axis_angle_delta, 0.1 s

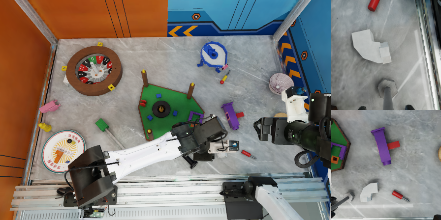R 186 -303 285, 45 5 -89, -3 -100 -7, 93. L 147 -154 114, -6 -52 -85, -99 13 -1, 34. Camera 33 21 837, 36 -1 -93, -3 -100 0

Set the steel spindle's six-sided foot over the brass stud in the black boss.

right position: 0.0 0.0 0.0
left position: 0.0 0.0 -1.7; rotation: 0.48 0.11 0.87 1.7; gripper: 3.4
